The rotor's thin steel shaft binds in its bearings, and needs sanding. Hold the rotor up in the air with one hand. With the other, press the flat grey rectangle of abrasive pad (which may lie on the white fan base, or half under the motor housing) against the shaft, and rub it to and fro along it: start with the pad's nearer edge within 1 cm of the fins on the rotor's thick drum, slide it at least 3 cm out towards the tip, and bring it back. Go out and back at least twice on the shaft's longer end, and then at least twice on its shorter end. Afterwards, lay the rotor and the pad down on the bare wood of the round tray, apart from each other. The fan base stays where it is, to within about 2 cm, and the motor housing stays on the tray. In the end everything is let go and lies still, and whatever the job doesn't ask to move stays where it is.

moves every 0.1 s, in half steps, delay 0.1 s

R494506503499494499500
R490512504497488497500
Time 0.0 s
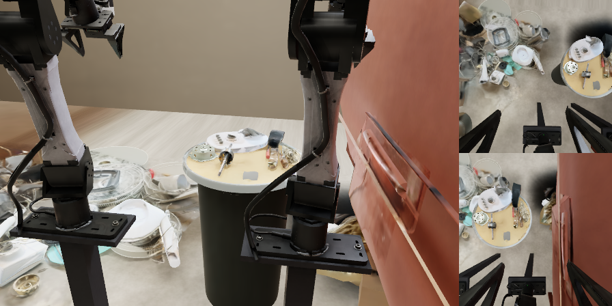C522 R556525441508588547599499484092 L420521463505586550599503485092

R474530507494472497500
R461542514493456493500
R446554518491438490495
R436560519492426488495
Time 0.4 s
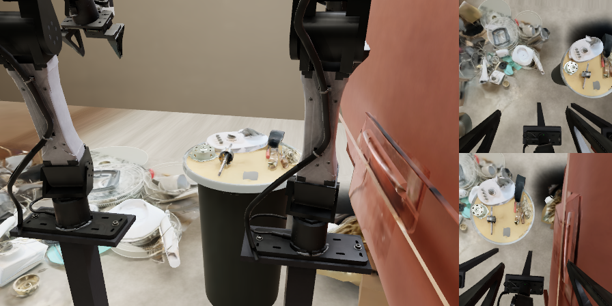C522 R553531442504590543600498496091 L420521463505586550599503485092

R430564521492420488500
R430566521489418488500
R430568521489416488500
R431574523488416490500
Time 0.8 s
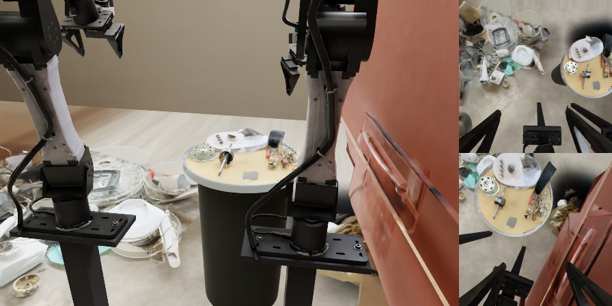C522 R543542444494593536594494533088 L420521463505586550599503485092

R431576523488414490493
R431574523488414490493
R430574521488414490495
R428574520488414490500
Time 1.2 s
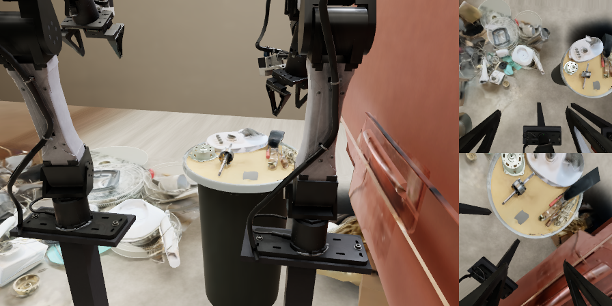C522 R533554448486596523573494568081 L420521463505586550599503485092

R430574518489414491500
R433576519489416491500
R440578517489420491495
R446580515489426491495
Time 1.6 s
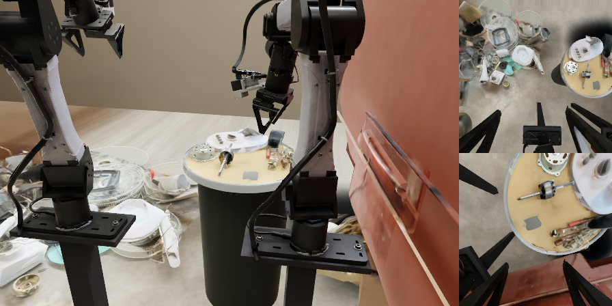C522 R522566452484598509539498592078 L420521463505586550599503485092

R459582511493440493500
R470582509495454494500
R484578501496470496500
R492574497497480497500
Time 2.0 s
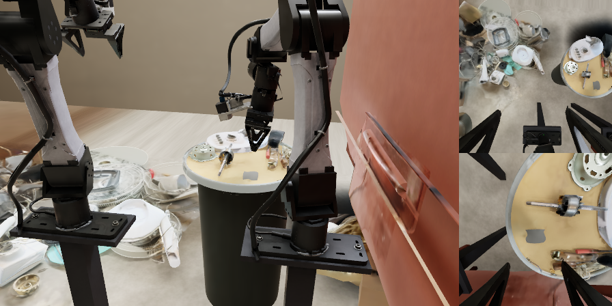C522 R515579454485599501513500599075 L420521463505586550599503485092

R496556493497488497500
R496540493496490498500
R496522496499492499500
R496514498499492499500
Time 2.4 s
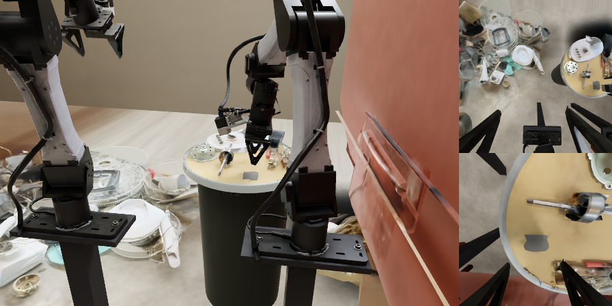C522 R515587454486599500509501600075 L420521463505586550599503485092

R496510498499492499500
R494508500500494500500
R494508500500494500500
R493508498500494500500
R494508497497494500500
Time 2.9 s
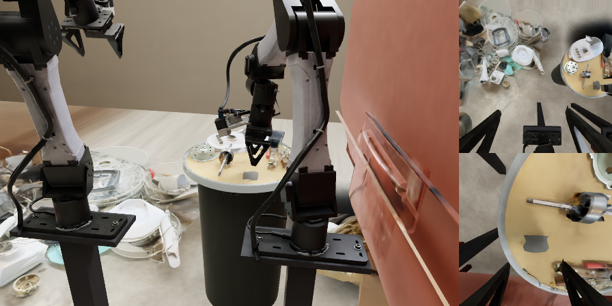C522 R515588454486599500508501600075 L420521463505586550599503485092

R497508497
hold
hold
hold
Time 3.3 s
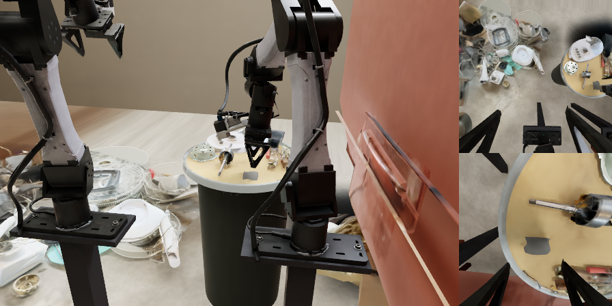C522 R515589453487599499506502600075 L420521463505586550599503485092

hold
R500506503501504501500
R500516503501506501500
R500532503500510500500
R503544500497514500500
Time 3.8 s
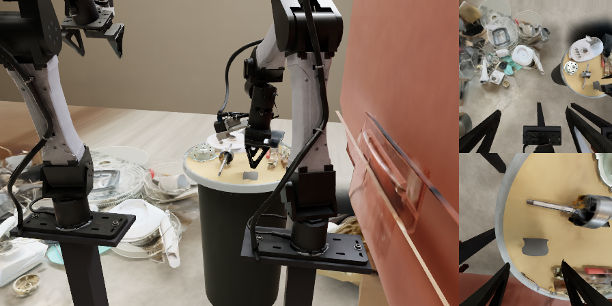C522 R515590454486599501506500600075 L420521463505586550599503485092

R503544497494514500500
R505538493494512500500
R503528494497510500500
R503526494499510501500
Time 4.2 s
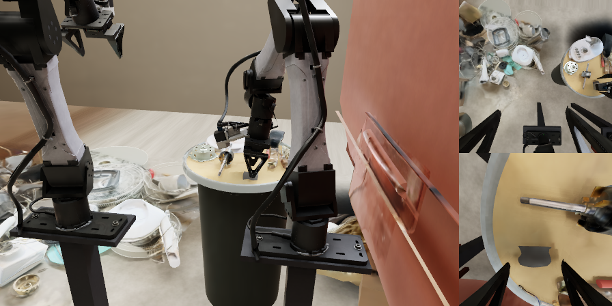C522 R515597454486599500508501600075 L420521463505586550599503485092

R504522496497508500500
R503520494497508500500
R503512497497506500500
R504512496497506500500
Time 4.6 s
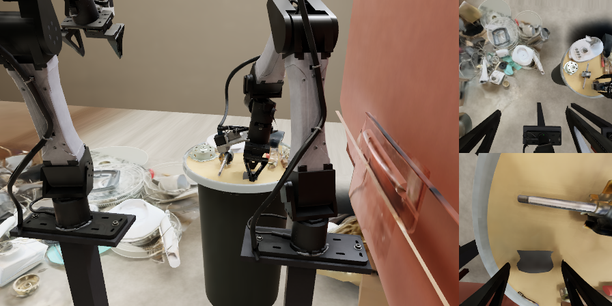C522 R515599454486599501509500600075 L420521463505586550599503485092

R505512493497506500500
R505512493497506500500
R505512493497506500500
R505512493496506498500
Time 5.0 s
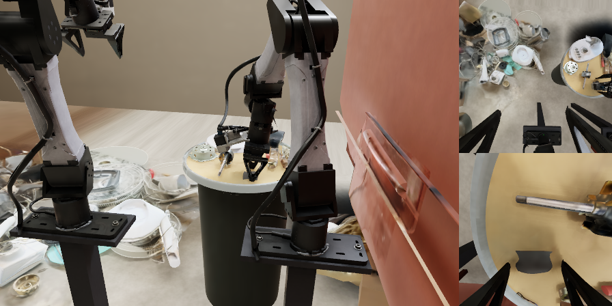C522 R514599455486599501509500600075 L420521463505586550599503485092

R505512493496506498500
R505512493496506498500
R505512493497506500500
R505512493499508499500
R506512492499508499460
R505512490497506500460
R506512492496506498460
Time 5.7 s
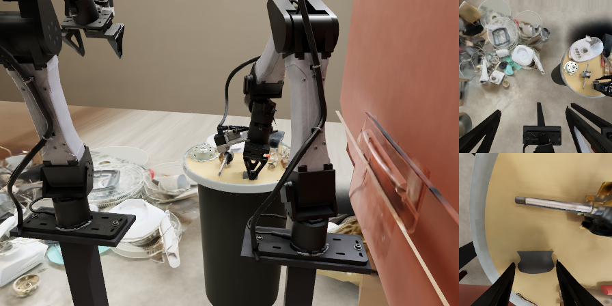C522 R514599455486599502510499599059 L420521463505586550599503485092

R505512490496506498460
R506512492496506498460
R505512490496504498490
R506512492
R505512490
R505512490
R505506490
R506502492
R506480492
R506460492
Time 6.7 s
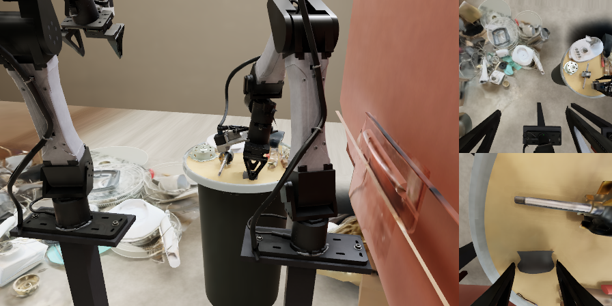C522 R514599455486599502510499599059 L420521463505586550599503485092

R504432499500508500490 L511506500
R502406514506512503490 L522514504497500500500
R503390535514526509490 L549532506494500500500
R504390543515536513490 L572546510493500501500
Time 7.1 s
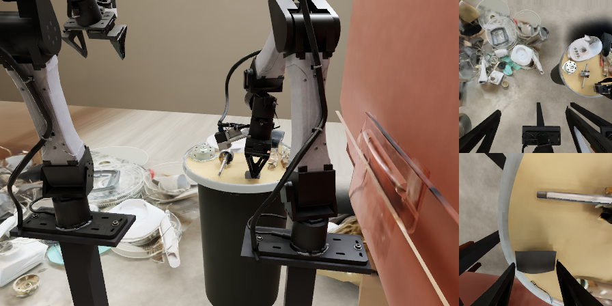C522 R515594450488599493512508599059 L423523464506587549599502484092

R507410537511552520490 L594564511490496501492
R511426533506564524490 L606574514487492501492
R510432529503572527490 L611584517484490504492
R509432527505574528490 L612588519484488504500
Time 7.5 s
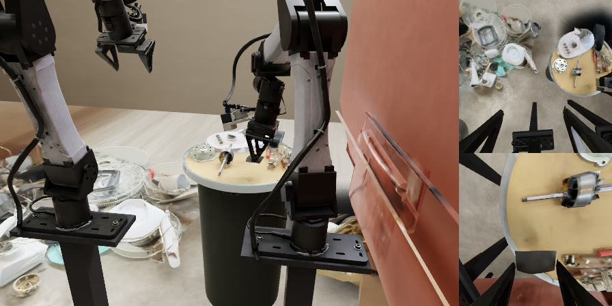C522 R517585452481598497534510593059 L441532466509589545597502477084

R507430529505576528490 L614586517484486504494
R509430527503578530490 L613582516487486504495
R509434524500578530490 L614582517487488504493
R509436522499578531490 L615582519489490502500
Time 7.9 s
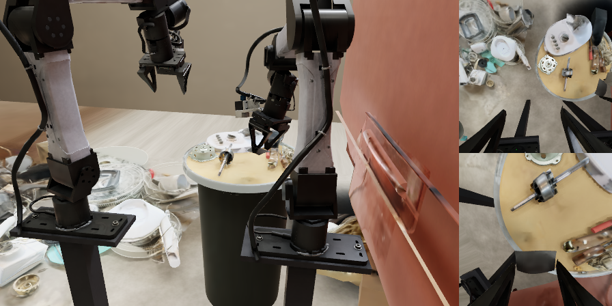C522 R520580453471596503564517575059 L462547468507593536597502477076

R511436520499578531490 L621576522490490501494
R512438519499578531490 L626564528493492498500
R511442515497578532490 L619560526496494498495
R512448510494576532490 L609562524497494497500
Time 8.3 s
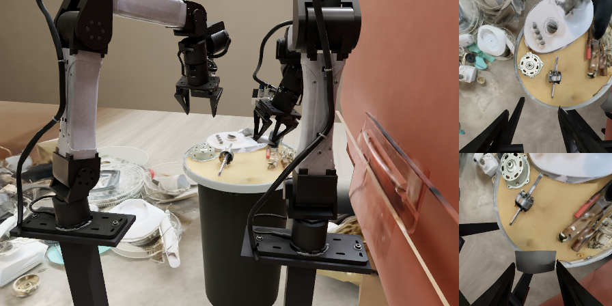C522 R522574456463592514584527546059 L482563470504596527597503477068

R511450509494576532490 L583566519497494497500
R514450509494576532490 L563568515499494496500
R511450506495570530490 L536562510
R511452506495564527490 L520558504
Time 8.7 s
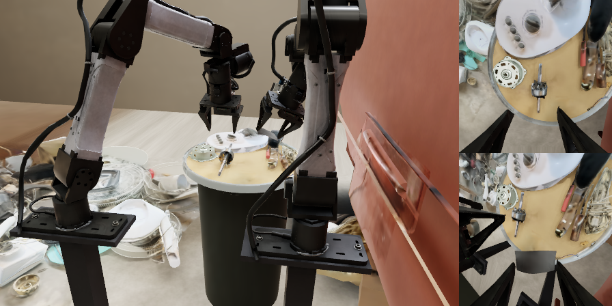C522 R524570457459588525591539513059 L495575474504597525598502478066

R508460506496550522490 L505552493
R508466503498538518490 L499548490496500504500
R506472503501524513490 L500534492
R504474502502516509490 L502522493
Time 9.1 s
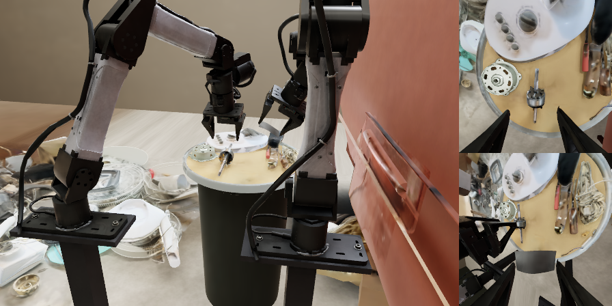C522 R525567458458585531588547491059 L496580475505596526598500479066

R503476503505510506490 L503518492
R504476502507506505490 L503516492
R504476502507506505490 L502516493
R503478503506504503490 L502516493
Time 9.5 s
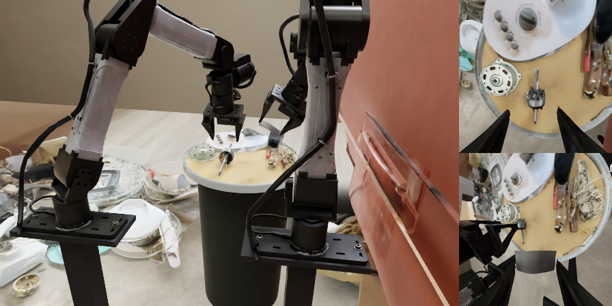C522 R526566458458585532586548487059 L496581474505596526598500479066

R501488501 L502516493
R501494501 L502510496
R501496501 L501504499
R501496501
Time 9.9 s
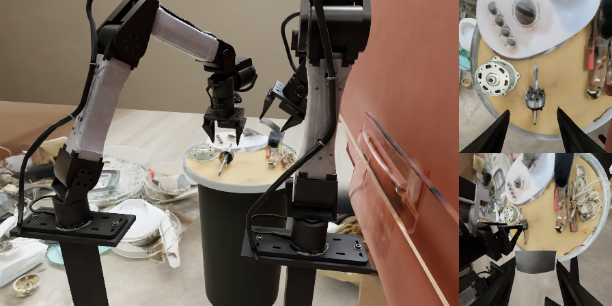C522 R526565458457584534586550486059 L496583473504597525598501479066

R500496503
R500496503
R500496503
hold
R500496503
R500496503
R501496501
R501496501
R500496503
hold
R500496503
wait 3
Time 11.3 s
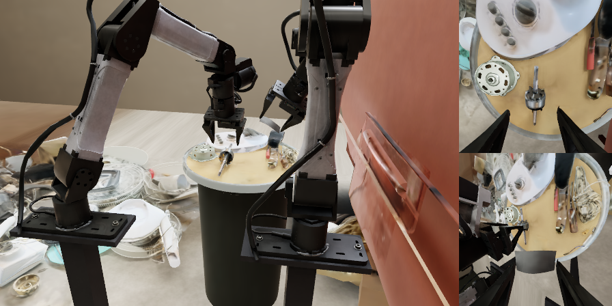C522 R526564458457583535586550486059 L496583473504597525598501479066

hold
L500510500503500500500
L500520500504502499500
L494540497507502499500
L488554492508504503500
L485552489507504505500
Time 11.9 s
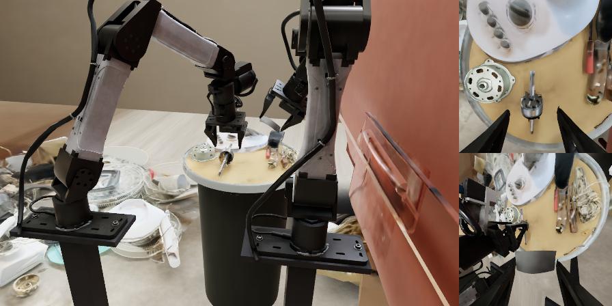C522 R526564458457583535586550486059 L498588474507596528598499478066

L485546492504502504500
L487534495
L487530498
L487522498503502506500
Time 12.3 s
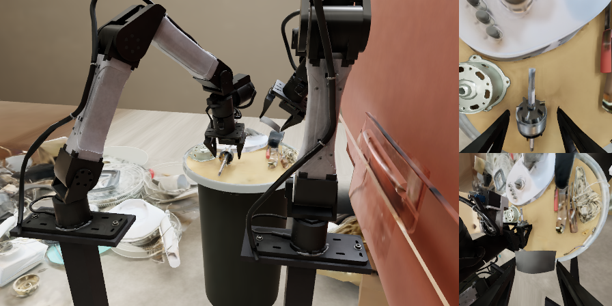C522 R526564458457583535586550486059 L497594474508595530598499478066

L486516497501502507500
L487510495500502506500
L489508497
L489506497
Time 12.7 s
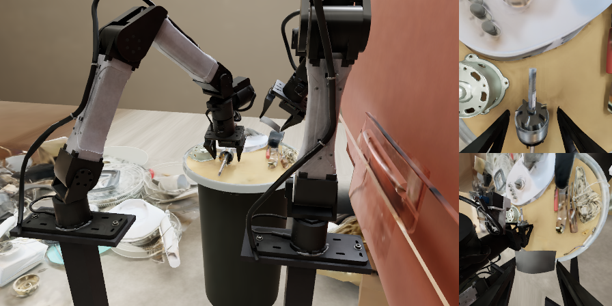C522 R526564458457583535586550486059 L497596474508595530598499478066

L489508497
L490506498
L494502500
hold
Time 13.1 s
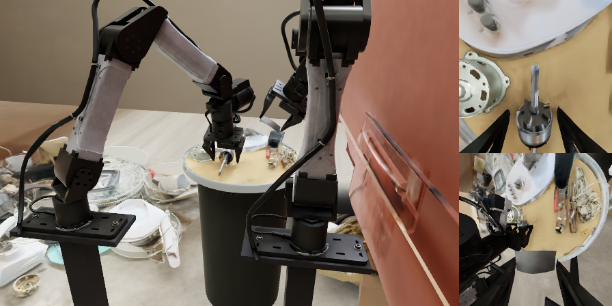C522 R526564458457583535586550486059 L496597473507595530597500477066

hold
hold
L500500500500500500460
L499500501500500500460
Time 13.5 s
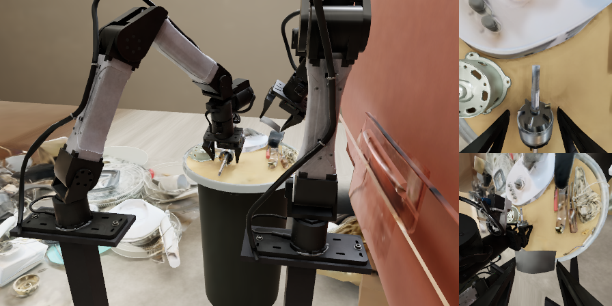C522 R526564458457583535586550486059 L496597473506595530597501477056

L500500500500500500460
L497500500501498501460
L497500500500498500460
L497500500500498500460
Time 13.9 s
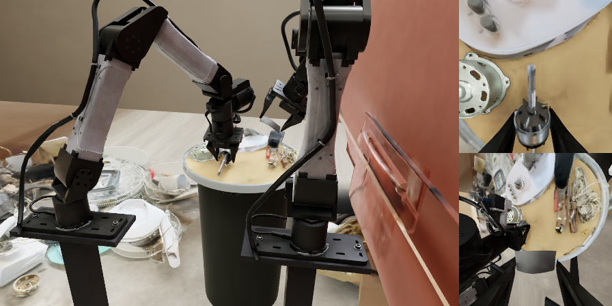C522 R526564458457583535586550486059 L496597473507595530597501477042

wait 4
L497494500
L497490500
L499468501
L499448501
L504418504500500494490
L515388513504500483490
R496498498501498504490 L532368525504500463490
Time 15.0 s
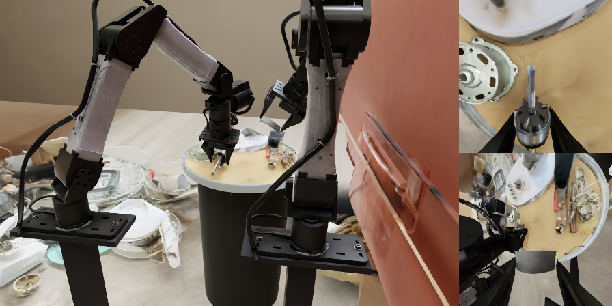C522 R526564458457583535586550486059 L492596469499597524597507476042

R489494497501496510490 L537354531502500446490
R472486496499490525490 L531368528493500433490
R456478494500484538490 L526388522483502426490
R442468496501478554490 L528404512478506420490
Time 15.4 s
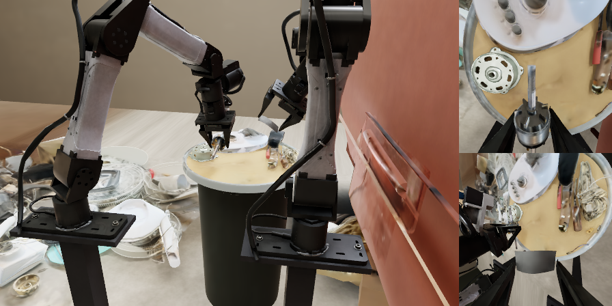C522 R524563457452581533583554487059 L492584472515597521598489481042

R429468494499474564490 L527414500475510417490
R421472497500474565490 L526418487472512417490
R415474499502474564490 L529412484472514414490
R412490502502480552490 L530408486476514418490
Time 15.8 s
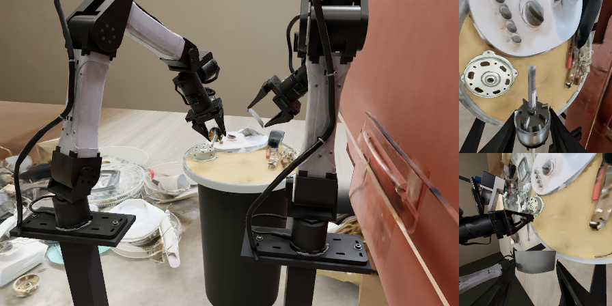C522 R515559456429566526566574492059 L491579475545589509589456488042

R408508503503482541490 L530404486480514423490
R411530492492488529490 L529408484488514434490
R421548483481494520490 L527412486494512446490
R444548481478498515490 L525420488499512457490
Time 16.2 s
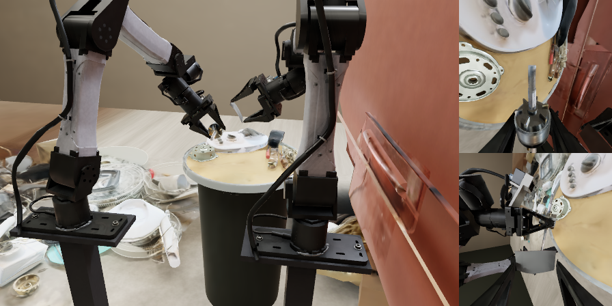C522 R503557460418551525554584506059 L491576475567575499575433495042

R460546480477500510490 L520424492503510468490
R470542482480500508490 L517428495505508473490
R472542485484500506490 L516432499507506475490
R472546488486498505490 L514434501508506476490
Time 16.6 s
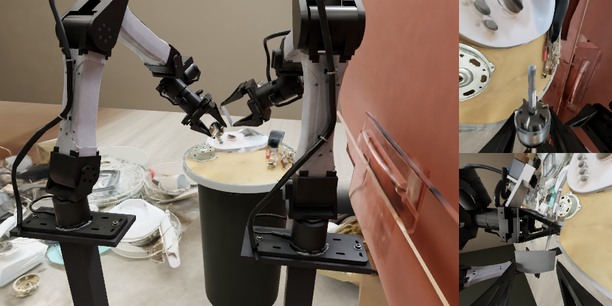C522 R497559461416549525551586503059 L492574474571570495570428496042

R474548489486498505490 L513440499506506480490
R476550495486496505490 L511458498502506485490
R479550498486496505490 L510474499502504490490
R484548504488494505490 L507486502502502493490
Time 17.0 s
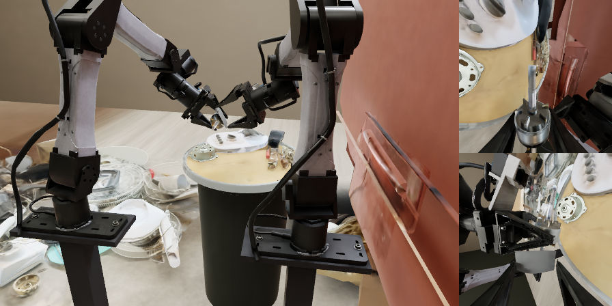C522 R494561463415547525549587504059 L493568473576565496564424494042

R486544508491494505490 L510486499503504494490
R484542515495492507490 L511486498502504496490
R485540522498492504490 L514486495500504494490
R485540525500494503490 L517484492502506493490
